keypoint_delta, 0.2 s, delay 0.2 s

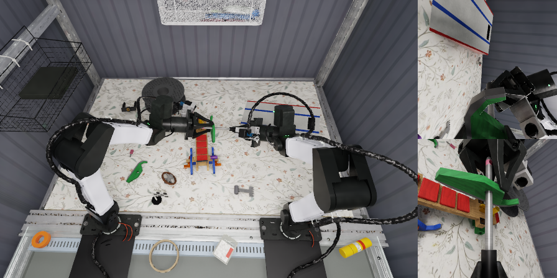R 92 678 504, -86 32 40, 8 -68 73, 13. L -6 666 512, 97 23 11, 23 -97 4, 33. Camera 818, -1 83 56, 100 1 0

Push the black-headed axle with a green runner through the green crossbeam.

R500500500501490510499508491 L505502501494530500509467503
